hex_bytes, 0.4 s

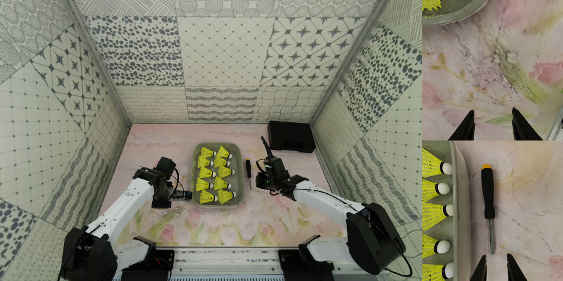R 227 795 414, -21 82 53, 96 28 -5, 23. L -186 770 305, 0 99 11, -1 11 -99, 41. Camera 878, 0 77 63, 100 0 0

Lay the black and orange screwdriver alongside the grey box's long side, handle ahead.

90993A62F72A7617D0AC48008008008008008008C7
